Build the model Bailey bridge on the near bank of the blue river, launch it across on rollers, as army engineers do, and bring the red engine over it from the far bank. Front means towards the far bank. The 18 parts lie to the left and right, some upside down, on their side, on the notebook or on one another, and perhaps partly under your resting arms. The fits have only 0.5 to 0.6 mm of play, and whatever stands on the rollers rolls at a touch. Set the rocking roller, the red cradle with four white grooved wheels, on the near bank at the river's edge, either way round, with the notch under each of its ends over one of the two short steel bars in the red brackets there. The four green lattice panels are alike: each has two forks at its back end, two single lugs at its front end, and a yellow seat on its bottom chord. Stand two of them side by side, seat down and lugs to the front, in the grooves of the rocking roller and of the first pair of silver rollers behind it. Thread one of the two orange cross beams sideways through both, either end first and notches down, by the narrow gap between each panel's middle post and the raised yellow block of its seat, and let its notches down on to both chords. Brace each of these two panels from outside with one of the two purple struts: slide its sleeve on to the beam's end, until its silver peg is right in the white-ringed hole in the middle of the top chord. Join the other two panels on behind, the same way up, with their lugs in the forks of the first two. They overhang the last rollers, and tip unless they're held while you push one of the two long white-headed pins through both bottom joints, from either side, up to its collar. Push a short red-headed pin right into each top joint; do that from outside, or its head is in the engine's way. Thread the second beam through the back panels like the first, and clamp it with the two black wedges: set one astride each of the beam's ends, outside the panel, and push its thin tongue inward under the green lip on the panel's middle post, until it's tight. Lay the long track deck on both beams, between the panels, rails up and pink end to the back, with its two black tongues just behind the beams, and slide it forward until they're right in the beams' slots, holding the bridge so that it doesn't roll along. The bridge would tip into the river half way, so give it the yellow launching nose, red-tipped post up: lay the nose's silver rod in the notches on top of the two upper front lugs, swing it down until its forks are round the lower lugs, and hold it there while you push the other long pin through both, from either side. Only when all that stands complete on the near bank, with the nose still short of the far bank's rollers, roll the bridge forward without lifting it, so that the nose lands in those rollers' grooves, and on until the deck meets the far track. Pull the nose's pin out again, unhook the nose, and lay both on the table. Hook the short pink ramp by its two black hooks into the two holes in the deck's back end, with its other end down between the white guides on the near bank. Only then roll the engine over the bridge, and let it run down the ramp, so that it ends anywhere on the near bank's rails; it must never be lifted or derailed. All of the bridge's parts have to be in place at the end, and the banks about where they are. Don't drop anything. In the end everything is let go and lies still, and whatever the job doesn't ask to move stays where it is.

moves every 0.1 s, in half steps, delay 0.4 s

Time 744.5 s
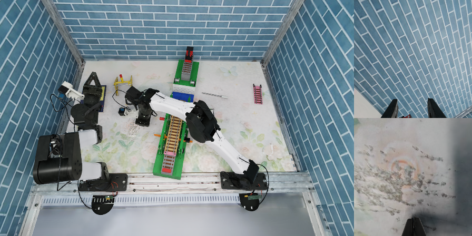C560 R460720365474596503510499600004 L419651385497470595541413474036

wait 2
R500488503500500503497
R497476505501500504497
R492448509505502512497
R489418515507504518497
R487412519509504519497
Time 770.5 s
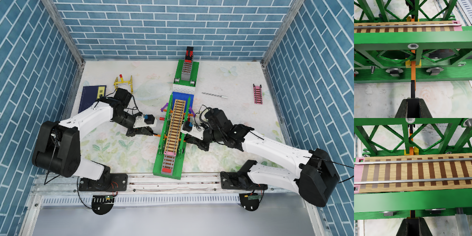C560 R516694331430570515521500598013 L478694339573567486481501402014

L498496501
L498496501
L498496501
L500496503
L500496503
L500496503
L500496503
L503496503
L503496503
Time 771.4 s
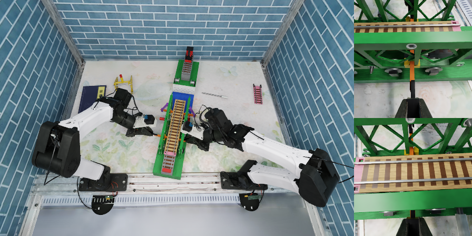C560 R516694331430570515521500598013 L478694338573567485480500402014

L501496504
L501496504
L501498504
L501500502
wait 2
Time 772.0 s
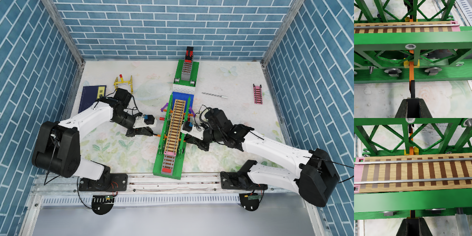C560 R516694331430570515521500598013 L478694338573567485480500402014

hold
L503502500
L506502500
L507502499
L508502501
L509502498
L510502496
L509502498
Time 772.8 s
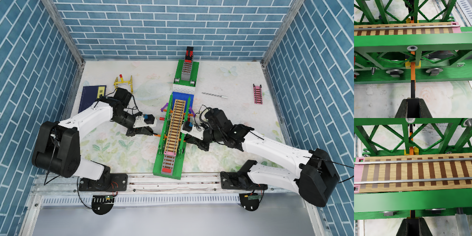C560 R516694331430570515521500598013 L478694339573567486480501402014

L509504498
L509504498
L509504498
L507504496
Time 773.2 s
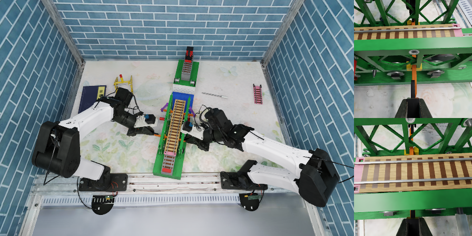C560 R516694331430570515521500598013 L479694339573567486480502402014

L507504496
L507504496
L507506496
L507506496
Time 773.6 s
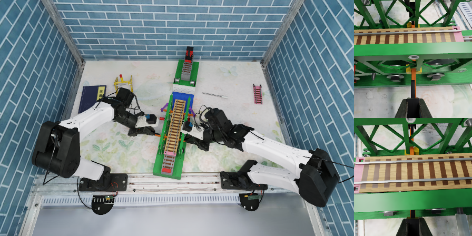C560 R516694331430570515521500598013 L480693339573567486480501402014

L506506495
L503506495
L500508494
L499508493
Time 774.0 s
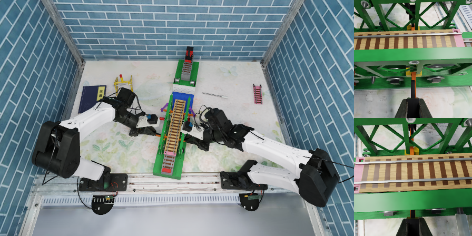C560 R516694331430570515521500598013 L481693338573566485480501402014

L499510493
L499510493
L498510494
L497508497
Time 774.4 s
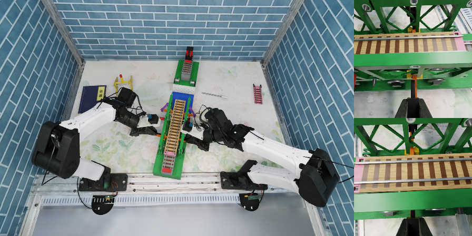C560 R516694331430570515521500598013 L482693339574566486480501402014

L497506500
L497504500
L498502501
L497502500
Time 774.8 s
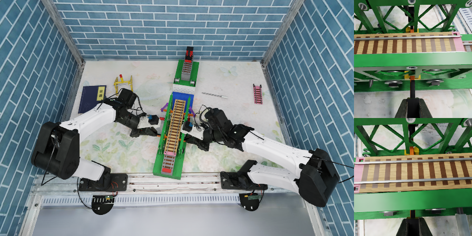C560 R516694331430570515521500598013 L482693338574566485480500402014

hold
hold
hold
L501500502
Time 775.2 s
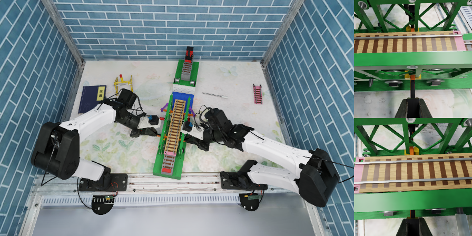C560 R516694331430570515521500598013 L482694338573567486480501402014

L503500503
L505500503
L508500501
L511500501
L511502501
L510502502
L510502502
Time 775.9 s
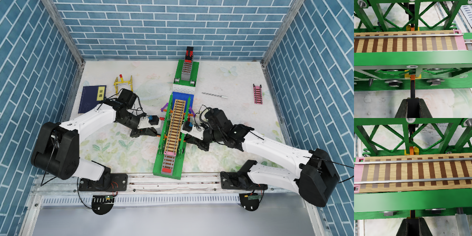C560 R516694331430570515521500598013 L482694338573567486480501402014

L511502501
L511504501
L508504501
L506504500
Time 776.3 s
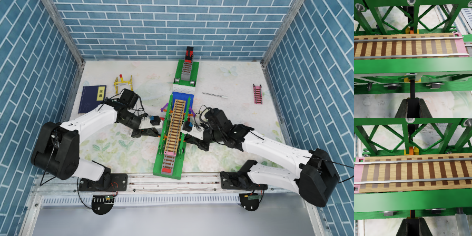C560 R516694331430570515521500598013 L484694337573567486480501402014

L504502502
L504502502
hold
hold
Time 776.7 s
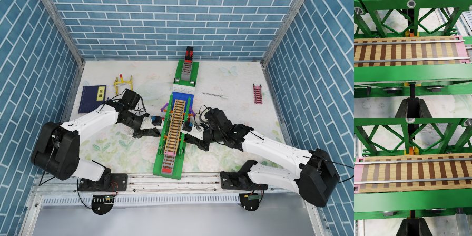C560 R516694331430570515521500598013 L485694337573567486480501402014

hold
hold
hold
R497500500
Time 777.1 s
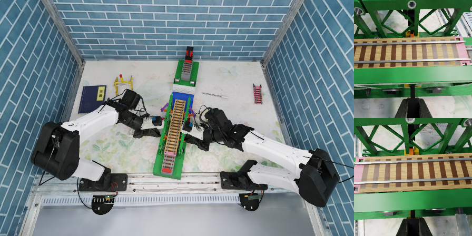C560 R516694331430570515521500598013 L486694337573567486480500402014

R496498501500498500490 L503502503
R496498501 L504502502
R491498502 L506502500
R490498504501496502490 L508502501
R489498502 L508502501
R487498503 L510502499
R487498503 L510502499500498500490
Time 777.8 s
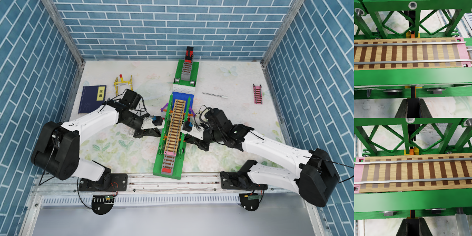C560 R516694331430570515521500598013 L486694337573567486480501402014

R486498505501496502490 L510500499
R487498503 L509500498
R487500503 L510500496
R487500503 L512500495
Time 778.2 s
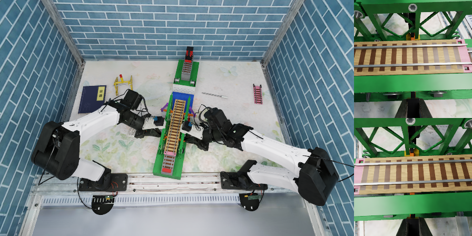C560 R516694332430570514520501598013 L487694337573567486480501402014

R487500503 L512500495
R487500503 L513500494
R487500501 L512502492
R487500501500494503490 L512502492
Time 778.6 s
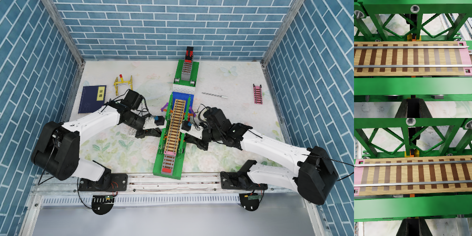C560 R515694332430570514520501598013 L487694337573568487482500402014

R487500501500494503490 L512500492
R487500501500494503490 L512502492
R486500499500494503490 L512502492
R486500499500494503490 L512500492
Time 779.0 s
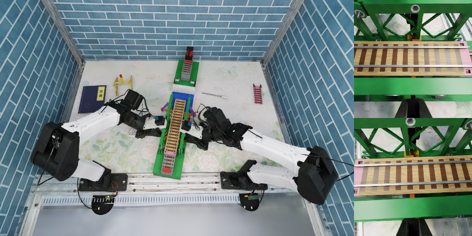C560 R515694332431570514521500598013 L488694337572568488483500401014

R486500499500494503490 L512502492
R486500499500494503490 L512500492
R486500499501494504490 L512502492
R486500499501494504490 L512500492
R486500499501494504490 L512500492
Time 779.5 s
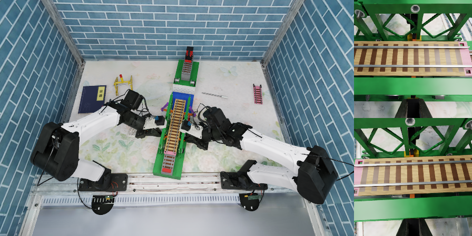C560 R515694332431571514521501598013 L488694337572568488483500401014

R486500499501494504490 L512500492
R486500499501494504490 L512500492
R492502499500494503490 L508502491
R496504498 L505502490499504498490
R497502497 L501502492
R500502497 L499502493
R499502496 L498502494
R499500496 L496502495500502497490
R499500496 L496502495
R499502496 L496502495
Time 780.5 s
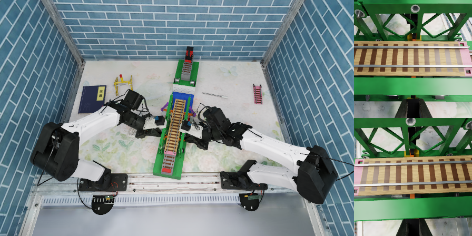C560 R515694332431571514520500598013 L488694337572568488483500401014

R499502496 L496502495
R499502496 L496502495
R499502496500496503520 L498502494499502498520
R499502496501498502520 L498502494499502498520
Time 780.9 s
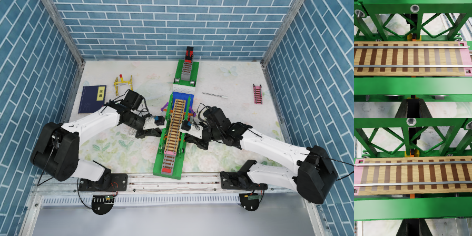C560 R516694332431571514519500598013 L488694337573567488483500401014

R500500497501498502517 L498500494497502500517
L501494502
L503492503
R500498503 L504490505
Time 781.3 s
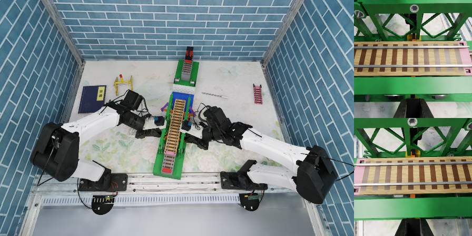C560 R515694332430570512518501598024 L487695337573567487483500402024

R500498503 L504490507
R498496504 L504492507
R500496506 L502494506
R498496504
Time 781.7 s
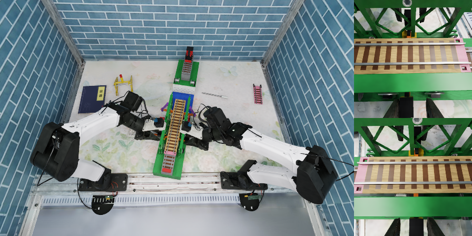C560 R515694331430570511517501599032 L487696336572568486482499402033

R503496500500502500500 L496500498
R509498498499500498500 L493498495496500501500
R520494493496500495500 L482488492
R532490485493500492500 L472480490494504502500
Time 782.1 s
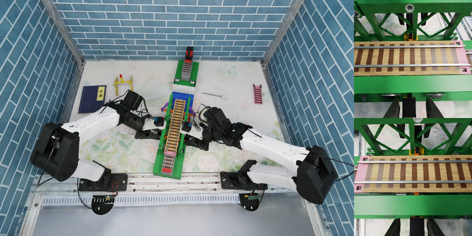C560 R516694331430570511517501599032 L487694336573567486482500402033

R527490485495498494500 L478482490
R530466489499498498500 L470466499503504500500
R536444498503498503500 L461454507506502498500
R527448500 L467460508506500498500
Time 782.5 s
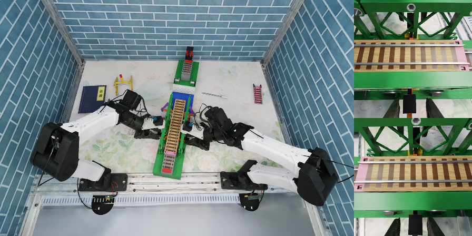C560 R517693331430570512518501598032 L486694337573567486482498402033

R512464495 L480474496504504499500
R502490487494492500500 L494492481500506500500
R501498489493494498500 L498496483
R498494491494496500500 L499496487
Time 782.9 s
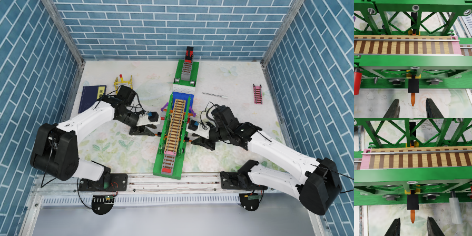C560 R523689332430570515520499598032 L481689340573567488484499401033

R498492494 L499496490
R497492497 L501496492
R496494498 L502496493
L502500496
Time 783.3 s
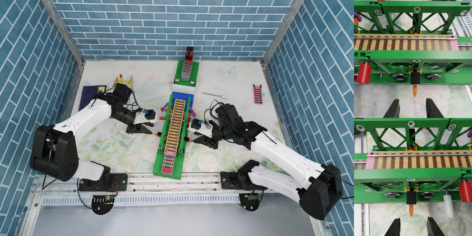C560 R524687331430570514519499598032 L479687340573567487484499401033

hold
hold
hold
R506492498497498497500 L486502496497498503500
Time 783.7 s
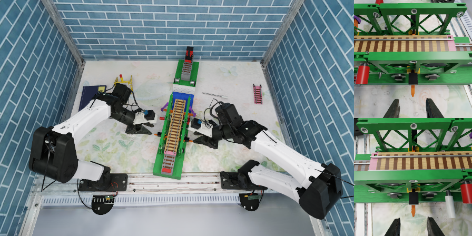C560 R523686330430570513518500598032 L479686339573567487483500402033

R512486495495498494500 L472502492495496504500
R524466503496496493500 L446496499495490507500
R537456512498496491500 L424490508495484507500
R535468509496496493500 L434490507497486505500
R539480517496494493500 L436488518498486507500
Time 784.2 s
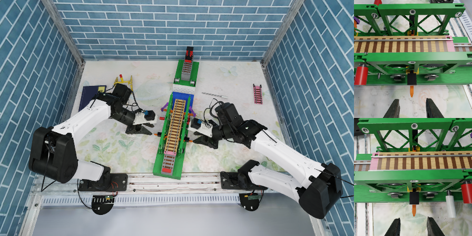C560 R523685330430570512518501598032 L479686338573567487482500402033

R544490526495492491500 L436486530499486508500
R548486540496492493500 L429486541499482508500
R548490546499490496500 L424496550496480511500
R549500544499490496500 L426504552492480512500
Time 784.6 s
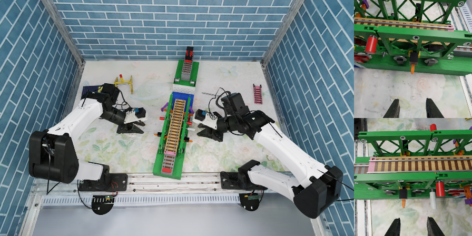C560 R527677335431571513518499598032 L469685340573568491491497400033

R551508546497490497500 L425506555492478512500
R546512547497490497500 L428504560492478512500
R545516548497490500500 L431506563493478514500
R543518550498490501500 L432506568495476512500
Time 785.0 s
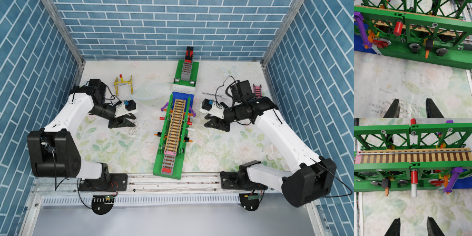C560 R535674345434574514520500598032 L459682347573568501502499400033

R531516529498492501500 L447510546494482511500
R529518530498492501500 L447512549491480511500
R533520535497494503500 L446512560491476511500
R543524553495496504500 L435512575489472509500
